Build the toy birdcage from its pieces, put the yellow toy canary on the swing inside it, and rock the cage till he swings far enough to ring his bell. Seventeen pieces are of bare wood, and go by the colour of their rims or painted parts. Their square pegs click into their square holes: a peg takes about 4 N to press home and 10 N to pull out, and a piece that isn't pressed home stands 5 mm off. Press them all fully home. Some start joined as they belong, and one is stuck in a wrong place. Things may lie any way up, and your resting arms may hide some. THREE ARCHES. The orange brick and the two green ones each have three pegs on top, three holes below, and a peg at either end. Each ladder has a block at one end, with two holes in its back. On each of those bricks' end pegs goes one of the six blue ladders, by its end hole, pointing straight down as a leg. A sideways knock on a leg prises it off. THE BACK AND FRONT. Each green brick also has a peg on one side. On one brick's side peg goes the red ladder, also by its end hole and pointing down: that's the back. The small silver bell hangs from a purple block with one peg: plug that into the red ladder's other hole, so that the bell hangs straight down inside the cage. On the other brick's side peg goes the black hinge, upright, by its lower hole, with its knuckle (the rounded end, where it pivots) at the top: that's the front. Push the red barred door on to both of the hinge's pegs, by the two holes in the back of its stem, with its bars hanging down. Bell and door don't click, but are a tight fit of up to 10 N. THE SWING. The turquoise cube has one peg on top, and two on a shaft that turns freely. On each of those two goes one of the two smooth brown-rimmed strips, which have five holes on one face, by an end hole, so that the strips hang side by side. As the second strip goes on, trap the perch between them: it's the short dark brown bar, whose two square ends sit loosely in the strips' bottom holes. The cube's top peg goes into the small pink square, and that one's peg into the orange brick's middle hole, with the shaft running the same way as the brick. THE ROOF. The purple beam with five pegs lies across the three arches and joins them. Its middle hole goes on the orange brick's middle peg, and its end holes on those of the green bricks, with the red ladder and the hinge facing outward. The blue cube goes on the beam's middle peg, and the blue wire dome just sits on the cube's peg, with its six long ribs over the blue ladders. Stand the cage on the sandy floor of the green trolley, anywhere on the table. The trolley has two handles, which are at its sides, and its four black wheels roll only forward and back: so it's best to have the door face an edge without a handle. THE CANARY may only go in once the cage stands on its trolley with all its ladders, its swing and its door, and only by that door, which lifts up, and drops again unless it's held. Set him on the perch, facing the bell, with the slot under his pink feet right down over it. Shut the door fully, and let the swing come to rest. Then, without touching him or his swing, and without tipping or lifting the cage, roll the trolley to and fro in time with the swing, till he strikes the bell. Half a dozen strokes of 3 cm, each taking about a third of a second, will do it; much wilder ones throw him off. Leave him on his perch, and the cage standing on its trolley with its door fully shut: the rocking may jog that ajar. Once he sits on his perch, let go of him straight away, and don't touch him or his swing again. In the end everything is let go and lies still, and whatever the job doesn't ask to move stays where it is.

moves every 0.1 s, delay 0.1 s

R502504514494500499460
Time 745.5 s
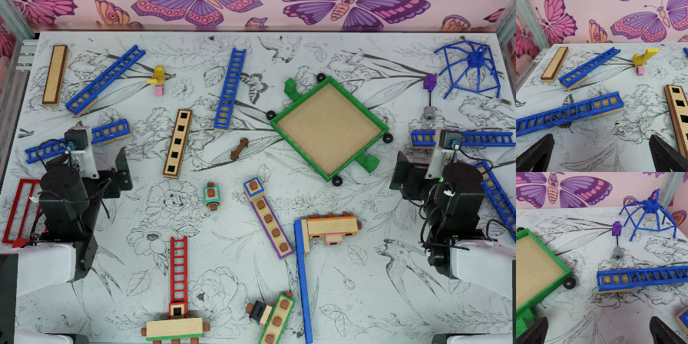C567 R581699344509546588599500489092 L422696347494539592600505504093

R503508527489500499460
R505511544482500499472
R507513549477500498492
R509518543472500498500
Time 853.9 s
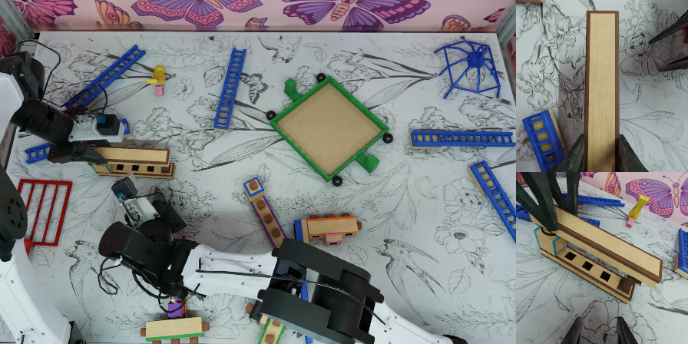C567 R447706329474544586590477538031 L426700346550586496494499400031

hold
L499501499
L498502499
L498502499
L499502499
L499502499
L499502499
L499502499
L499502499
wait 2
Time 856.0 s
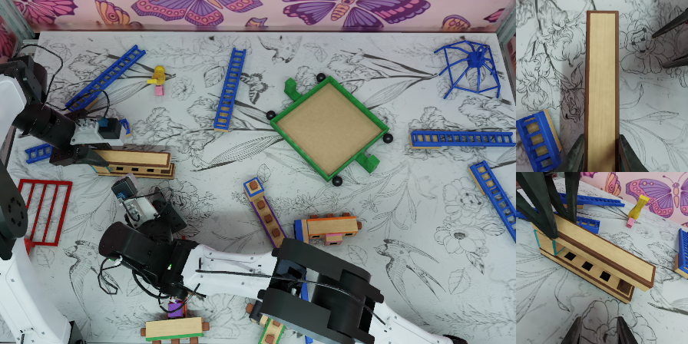C567 R447706329474544586590477538031 L425703345550587495493499400031

L487525495495501509490
L487525495495501509490
L490519496497501506490
L494512498498500504490
L498505499499500501490
L502499500500500499490
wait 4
L500500500500499500524
L500500500500499500524
L500500500500500500522
hold
hold
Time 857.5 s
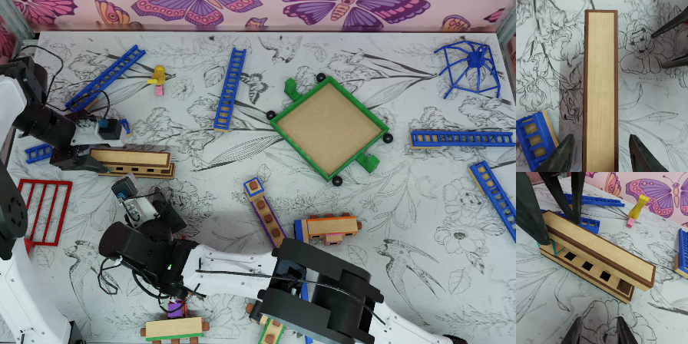C567 R447706329474544586590477538031 L425703345550586495493498400054

L499498501
L499498501
L500498501
hold
hold
hold
L499498501
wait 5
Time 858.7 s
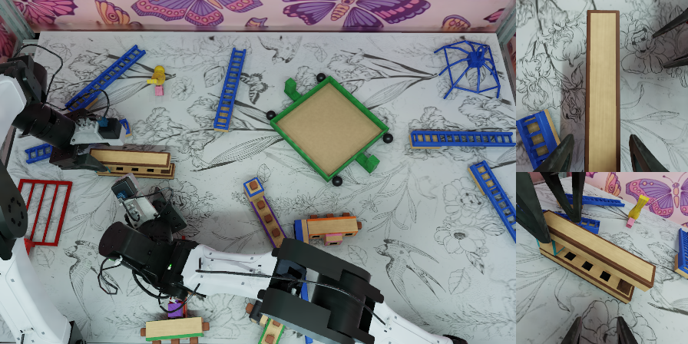C567 R447706329474544586590477538031 L425703346550587495493499400054

R510494505497499497523 L498494499
R519489510494498494523 L495488500
R536483515489498489513 L487481500500498500500
R548473520485497487500 L479478498500496500500
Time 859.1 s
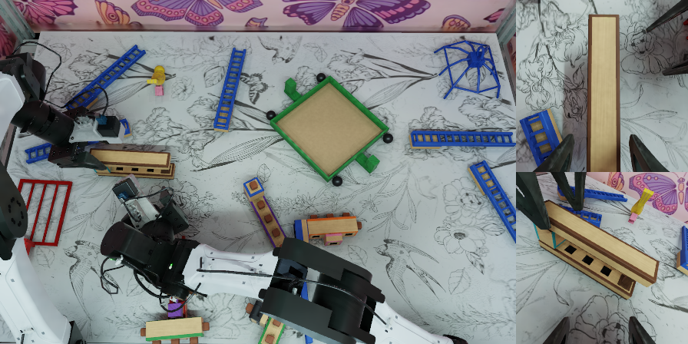C567 R449708328475549584588475541054 L425700346550587496493499400054

R559469521478498485500 L466486494499492500500
R565474517472497483500 L458493492499489500500
R568487506463497482500 L458499490499488500500
R567495498457498483500 L461501491499488500500
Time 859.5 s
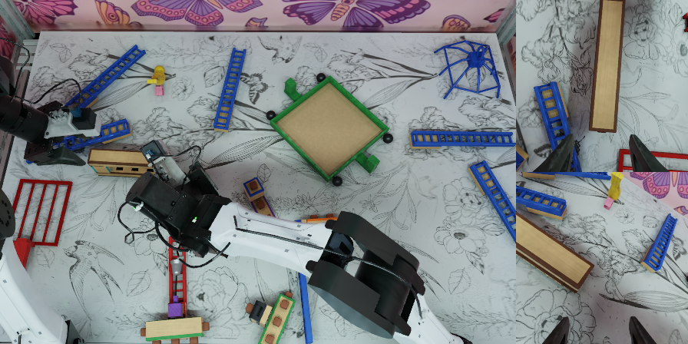C567 R466700337483567572585474545054 L414696346550587501503499400054

R564497488453501486500 L476501494500493500500
R562496479451504488500 L490501496
R560497469450508490500 L499501497
R560503460448510490500 L502501498
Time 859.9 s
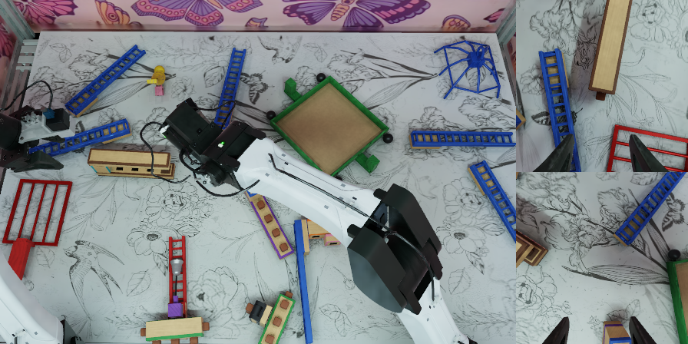C567 R482693341491590542586486550054 L405696345550587505512499401054

R551520458457509491500 L502501498
R538529461467507492500 L502501498
R524525468479504494500 L502501498
R511517476486501496500
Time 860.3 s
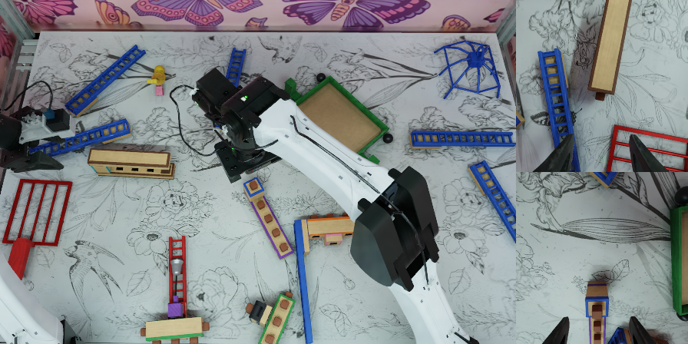C567 R496696336498599510590498544054 L405697344550586505512499401054

R507510485491501497500
R505506489494501498500 L500498501
R505506491495501498500 L500498502
R505505492495501498500 L500498502
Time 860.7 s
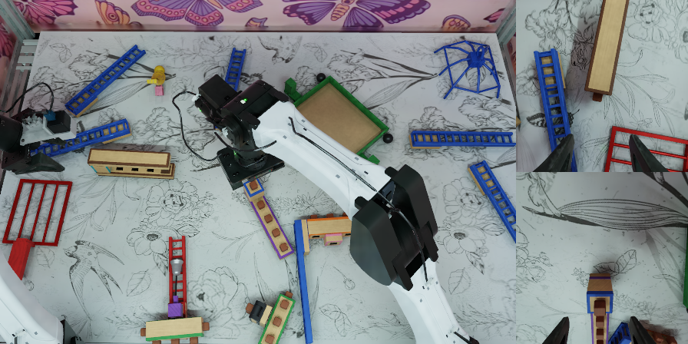C567 R496698333498600504590500544054 L406697344550586504512498401054

R505505492496501498500 L500498501
R505505494497500498500 L500498501
R504504497 L500498500
R502501499 L500498500
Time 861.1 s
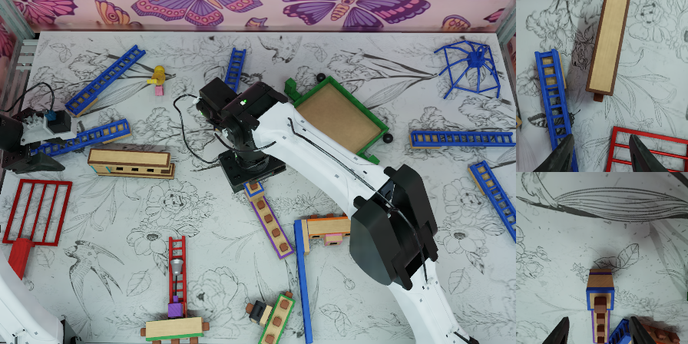C567 R497699331499600501590500543054 L406697344550586504511498401054

L500498500
L500498500
hold
hold
hold
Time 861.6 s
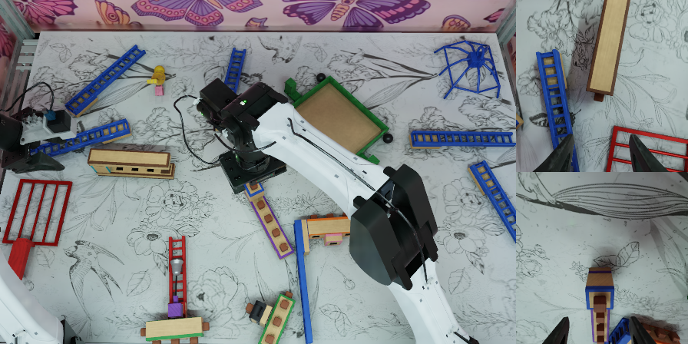C567 R497700331500600500590500543054 L406697344550586505511499401054

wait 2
R500510501
R500518500
R499522501
R496518504
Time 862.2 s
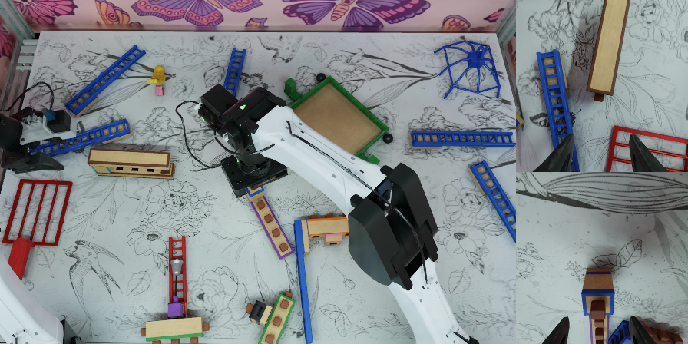C567 R499704330502600498590499543054 L406697344550587505511499401054

R494513506503500502500
R494510506
R495509505
R496509504
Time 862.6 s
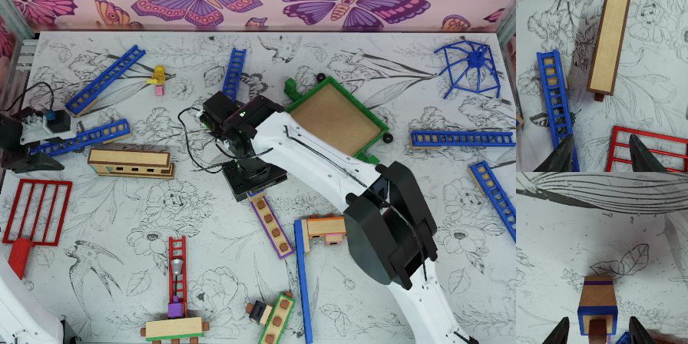C567 R498708330501600499590499543054 L406697344550587505511499401054

R496510503
R496511503
R496511503
R497508502
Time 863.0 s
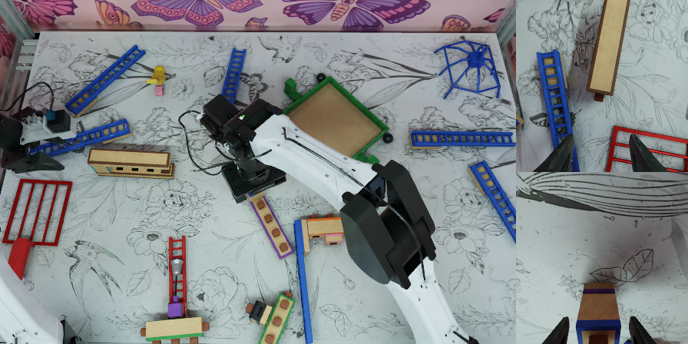C567 R498710330501600499590499543054 L406697344550587505511499401054

R497505502
R496502502
R496501503
R497501502
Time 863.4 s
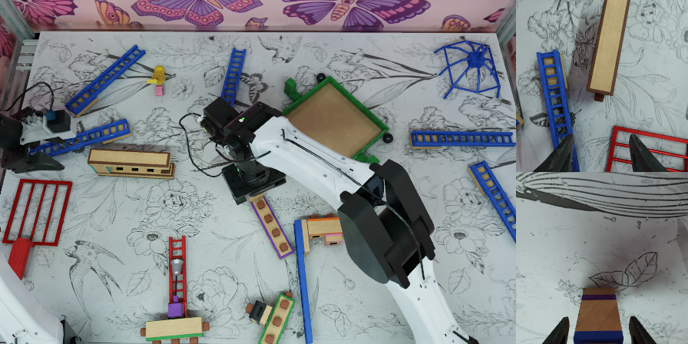C567 R498712330501600499590500543054 L406697344550587505511499401054

R497501502
R497500502
R498500501
hold
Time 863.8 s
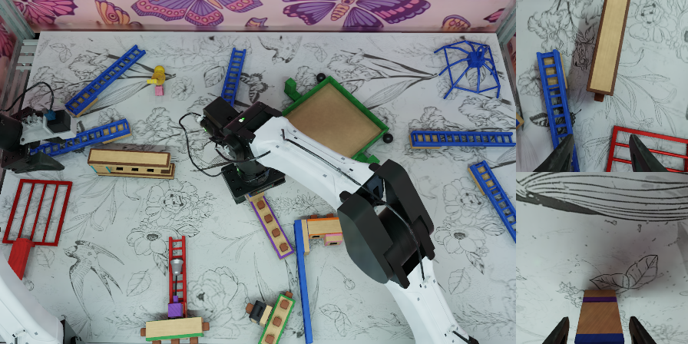C567 R498712331500600500590500543054 L406697344550587505511499401054

R498499501
R499499501
R499499500
R499499500
hold
R499499500500499500460
R499499500500499500460
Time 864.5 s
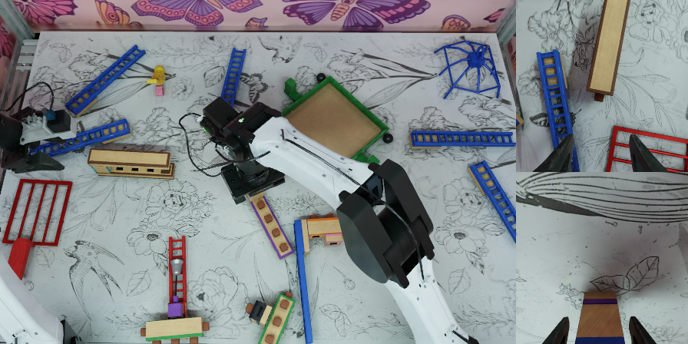C567 R497712331500600500590500543045 L406697344550587505511499401054

R499499500500500500464
R499499500500500500470
R499498500500500500470
R499499500500500500470
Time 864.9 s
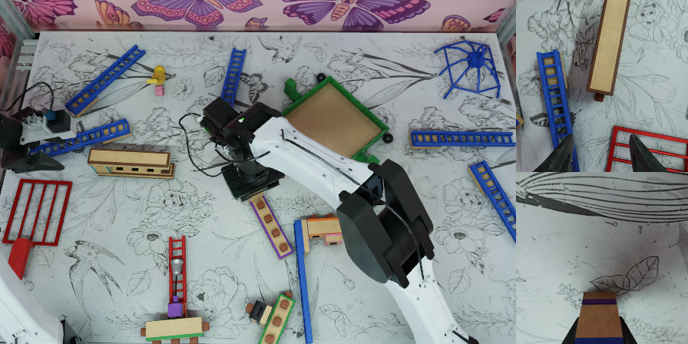C567 R497712331500600500590500543030 L406697344550587505511499401054

hold
hold
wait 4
R501495500 L511489494498498497500
R501491500 L522479489497496494500
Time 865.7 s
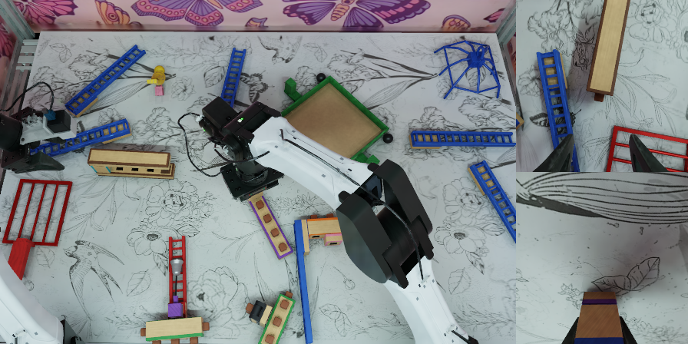C567 R497712331500600500590500544030 L406697344550586505511499401054

R501485500 L537465481496494491500
R501481500 L547454476496491487500
R500477499500500501490 L552450472495490485500
R499476498501499503490 L554451471493489483500
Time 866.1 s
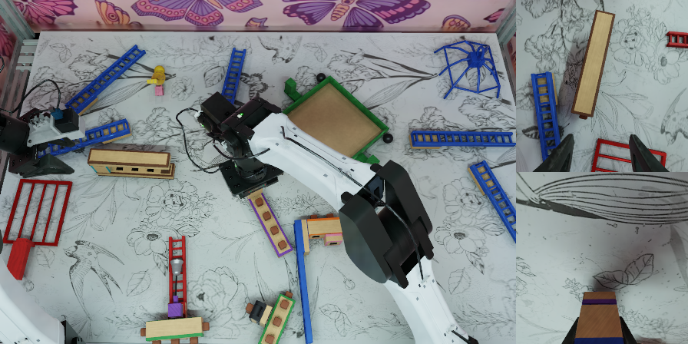C567 R497708332500600500590500544031 L416688338554584504514495401054

R496474494503498507490 L554454469491489482500
R492469492505497510490 L554456468489489481500
R485454487510493518490 L554456466489490481500
R477443486514491526490 L553455466489491480500
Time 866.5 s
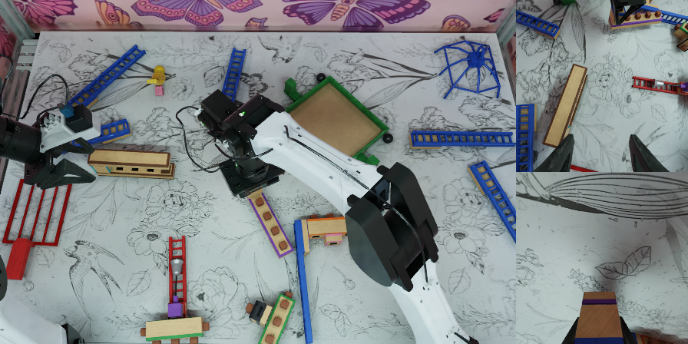C567 R497705330498600501590502544031 L431674328564577503521487403054

R473433480518487533490 L553455466489493480500
R470427477521485538490 L553454466488494480500
R472426472523483541490 L554454467488497480500
R474426469524481542490 L554454468489499481500
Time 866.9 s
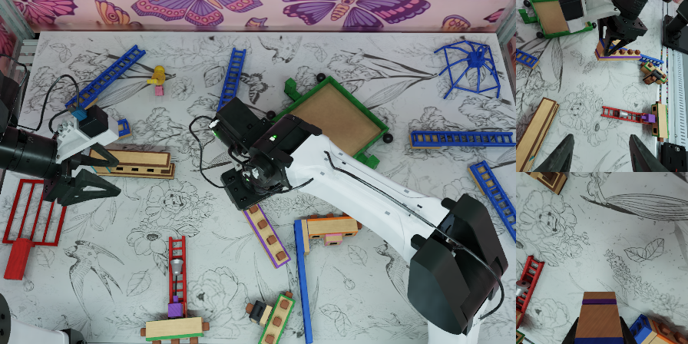C567 R493689320472595512582517555031 L447661316574567500521476405054

R479428465526480543490 L555453471491503481500
R483428462527479543490 L555452473492506481500
R489430458528479545490 L552451473492508481500
R492428457529479547490 L549449473492509482500
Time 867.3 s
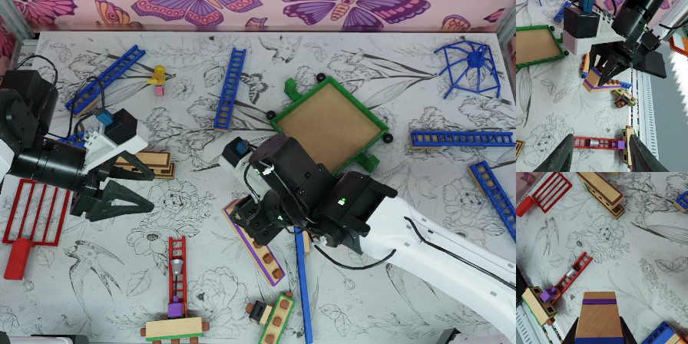C567 R492673306439576521563530572031 L464649306583555490510468406054

R497427458529481549490 L541454470490507485500
R500424458529482551490 L534459468488506487500
R500417467524484554490 L520471478489503491500
R502410474520485557490 L510480488491500493500
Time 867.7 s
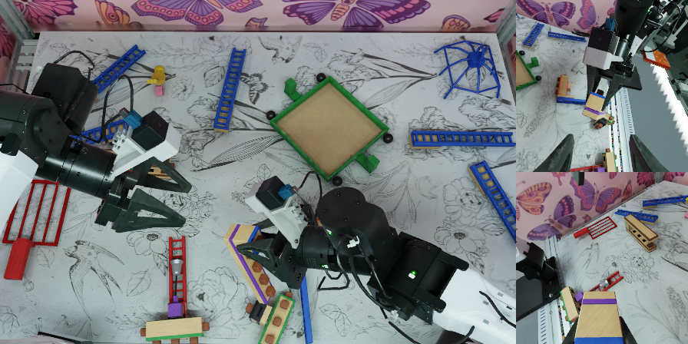C567 R494661291412542522537532587031 L477638297587545478496463407054

R496408496510489552490 L504487497494498495500
R494411513502493546490 L502489498495499496500
R493423521498495536490 L502490499497499497500
R494435520497496528490 L501491499497499497500
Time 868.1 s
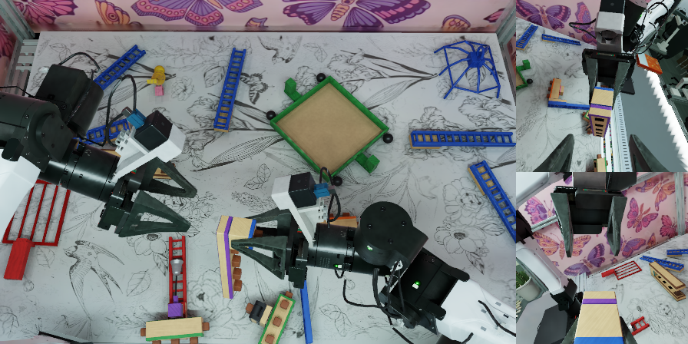C567 R491646292401505516517540590031 L478636295588542477495459409054

R500444509501496522490 L501492498497499497500
R504453500505497517490 L501494498498500498500
R507464495506498513490 L500497498
R507471496506499510490 L499499498
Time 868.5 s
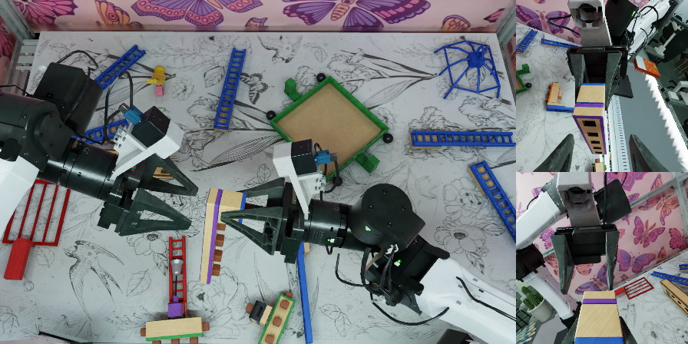C567 R488638297401492514509547588031 L479634296589539477495459409054

R507474497506500509490 L499501498
R507475497507500509490 L499502498
R506477498507501508490 L499502498
R506480498506501506490 L499502498
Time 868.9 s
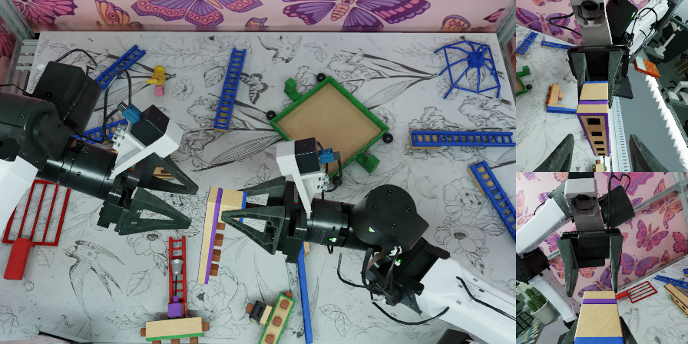C567 R489635296402488513507546588031 L479634296589539477494459409054

R504486498504500504490 L499502498
R503492499502500503490 L499501498
R500498500 L499501497497500501500
R499502501 L499501497497500501500
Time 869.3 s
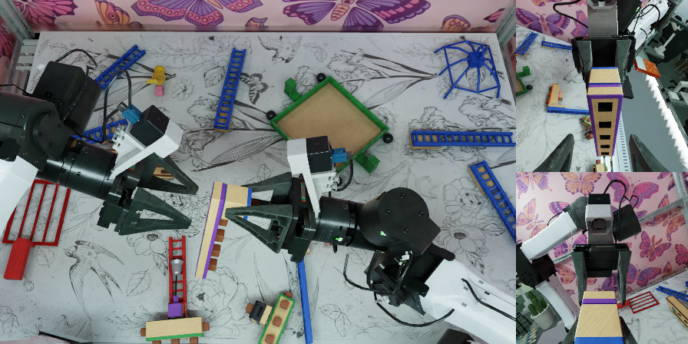C567 R490630296402482513504542591031 L479634296589539477494460409054

R499504501 L499501497497500501500
R499505501 L499501497497500501500
R499505501 L499501497497500501500
R499505501 L499501497497500501500
R499505501 L499501497497500501500
R499505501 L499501497497500501500
R499505501 L499501496497500501500
R499504501 L499500496497500501500
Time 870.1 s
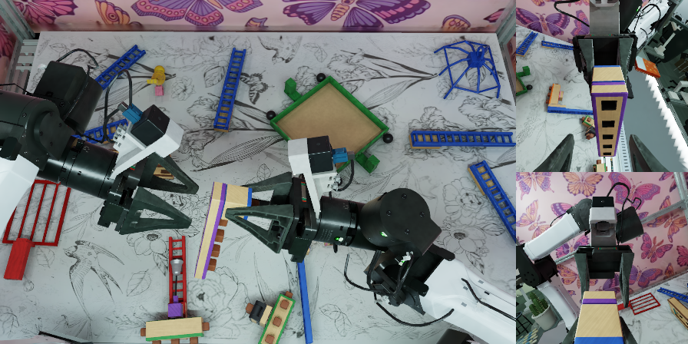C567 R490630295402482512503542591031 L479634296589539477494460409054

R499503500 L499500496497500501500
R500503500 L499500496497500501500
R500503500 L499500496497500501500
R500503500 L506503494497500501500
R500502500 L512505492497499502500
R500502500 L516506492
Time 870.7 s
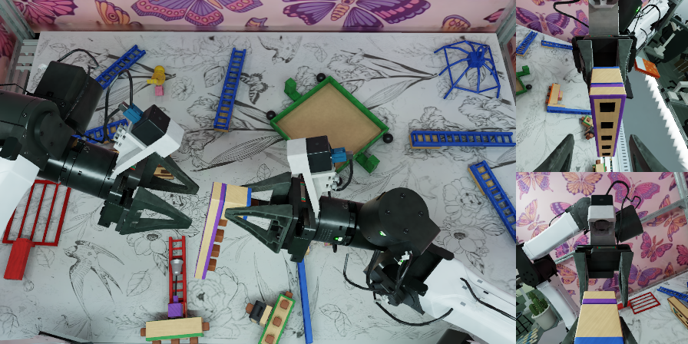C567 R490630296402482512504542590031 L480634295589539476494457410054

L516505498503499501500
L515504510511498499500
L514504518514497497500
L516504519515498496500
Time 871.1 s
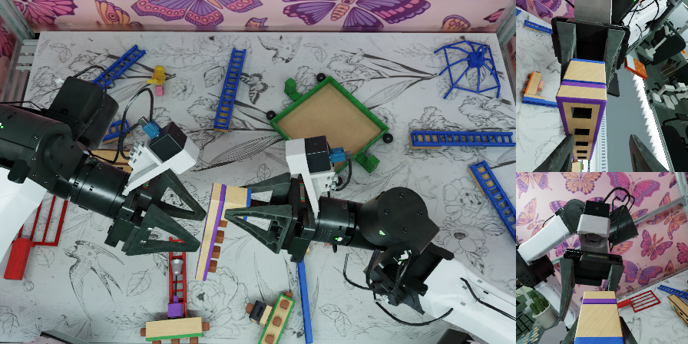C567 R490631296402483512504544590031 L482636288587540471498445417054

R500497500 L518502518516500495500
R500495501 L519501517517501494500
R500494501502502502490 L520501516517501494500
R500492500503501502490 L520499515517502493500
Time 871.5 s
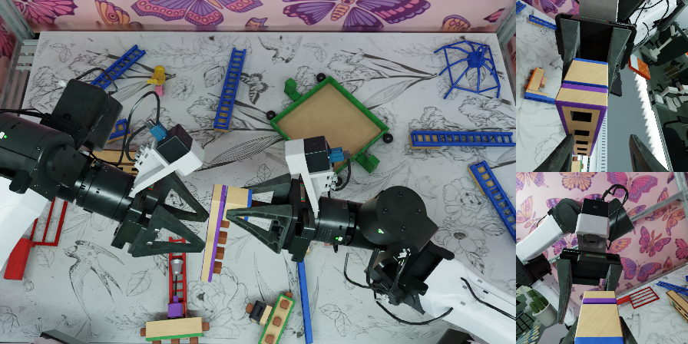C567 R490633296402485512505545589031 L483638289586543473502444417054

R500490500503501503490 L519497515517503492500
R500488500504501503490 L519495515516504490500
R500488499504501503490 L518494515516504490500
R500487499504501503490 L518494515516504490500
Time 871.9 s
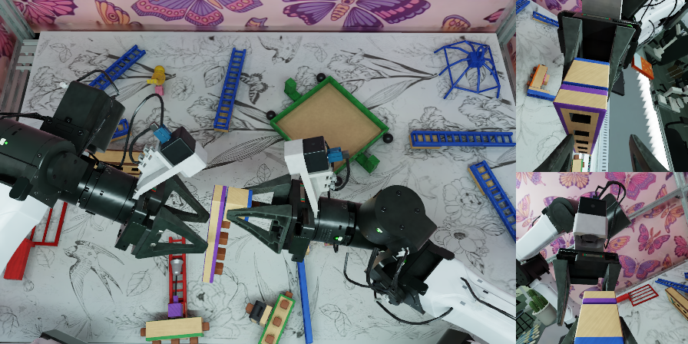C567 R490634296402487513505546589031 L483639289585545474504444417054

R500487499504501504490 L518494514517504490500
R500487499504501504490 L518494514517504489500
R500487499504501504490 L518493514517504489500
R500486499505501504490 L518493514517505489500
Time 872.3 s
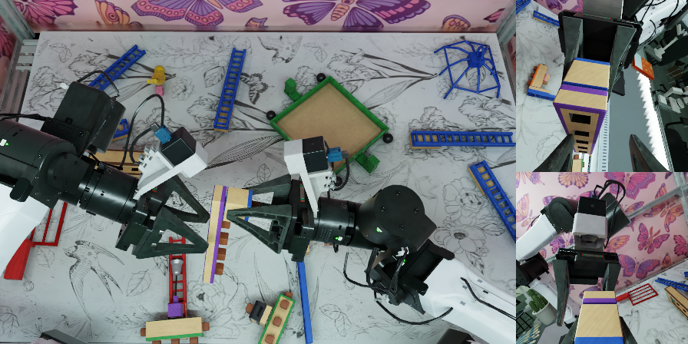C567 R490634296402487513505546588031 L483639289585545474505444417054

R500486499505501504490 L518492514517505489500
R500486499505501504490 L518492514517505489500
R500486499505501504490 L518492514517505489500
R500486499505501504490 L518492514517505489500
R500486499505501504490 L500500500500500500500
R500486499505501504490
R500486499505501504490 L502499502
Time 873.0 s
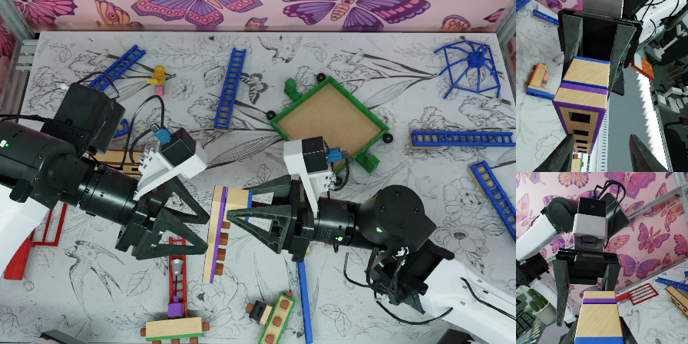C567 R490634296402487513505546589031 L482640287585546473506441420054

R500488498504501503490 L506498512509500496500
R499490498503500502490 L508497518514500495500
R499492498 L513494525520501491500
R500494499 L517492531526502488500
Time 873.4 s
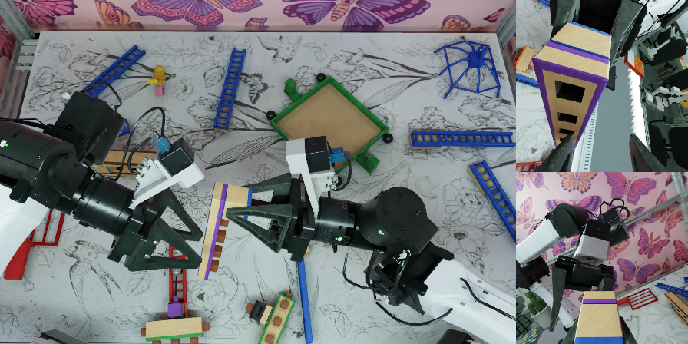C567 R490632296402484514505544590031 L481640284583546469508434425054

R500498499 L517492530525502489500
L518490531526502488500
L519489532527503487500
R500501498 L521488534529503486500
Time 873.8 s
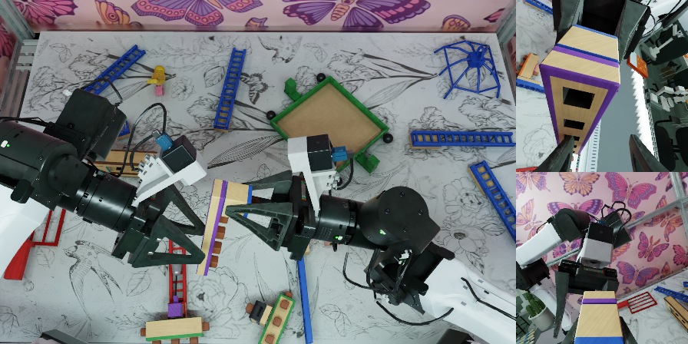C567 R490630297403483514506542590031 L482640285584546471506438421054

R499502498 L520488532528503486500
R499502497 L521487533529503485500
R498503495 L522486533530504485500
R498503494498497499490 L524484534531504484500
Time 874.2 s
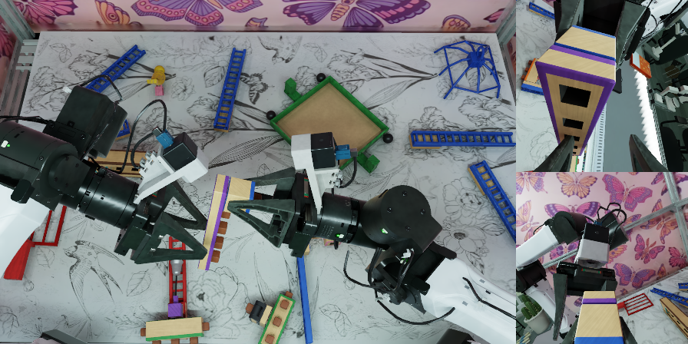C567 R491630298403482517508541591031 L483640287584546472505442419054

R497503493498496499490 L525484534532505483500
R496503492498496499490 L525483534532505482500
R495503491498495499490 L524483533530505483500
R495504489498494499490 L523483531529505483500
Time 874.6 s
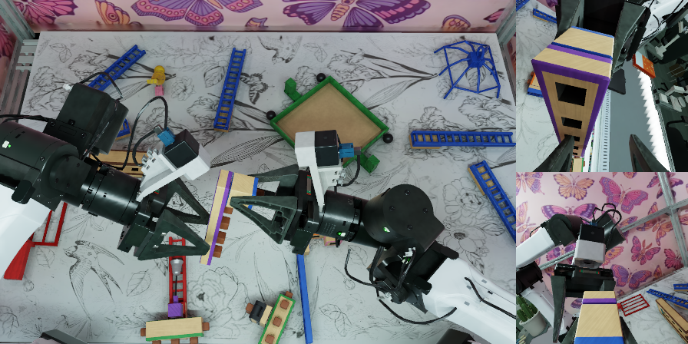C567 R492630299403482519511541591031 L483640289585547474505445417054

R494503488498493500490 L523482530528505483500
R494503488498493500490 L523482530528505483500
R494503488498493500490 L523482529528505483500
R494504488498493499490 L523482529528505483500
R494504488498493499490 L523482529528505483500
